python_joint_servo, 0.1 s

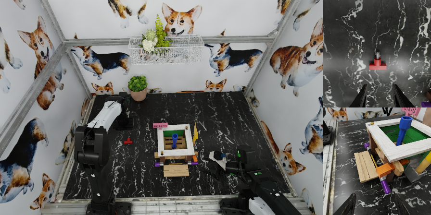R joints 7 37 12 -18 -54 -37, 163 -147 111, 31 86 -41, 94 -35 -1, 61. L joints -7 110 91 -68 0 -9, 373 251 108, 5 0 -100, 1 -100 0, 38. Camera -130 61 891, 64 -1 -76, -3 -100 -1
right.servo_j([0.118, 0.648, 0.204, -0.315, -0.951, -0.652])
right.gripper.move(0.061)
left.servo_j([-0.131, 1.928, 1.596, -1.184, 0.001, -0.156])
left.gripper.move(0.038)

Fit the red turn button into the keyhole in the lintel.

left.servo_j([-0.120, 1.971, 1.569, -1.156, 0.014, -0.146])
left.gripper.move(0.037)
